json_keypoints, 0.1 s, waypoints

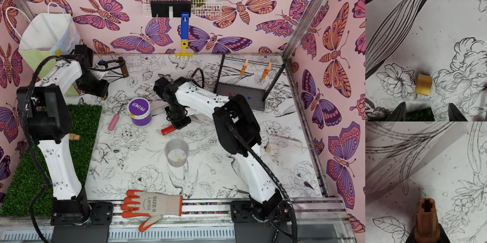R 334 -24 26, 0 -3 -100, -88 -47 2, 20. L 476 307 52, 20 -5 -98, -29 -96 -1, 47. Camera -93 -21 849, 47 -2 -88, -2 -100 2
{"right": {"points": [334.9, -20.6, 145.9, 351.9, -14.8, 25.6, 316.8, -33.5, 26.3]}, "left": {"points": [452.3, 313.6, 169.6, 466.2, 275.6, 51.8, 485.5, 339.4, 52.3]}}

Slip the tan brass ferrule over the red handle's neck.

{"right": {"points": [334.1, -20.2, 166.1, 344.2, -17.0, 46.2, 326.6, -26.4, 46.1]}, "left": {"points": [454.2, 294.0, 187.2, 485.4, 271.2, 68.7, 482.8, 338.0, 74.2]}}
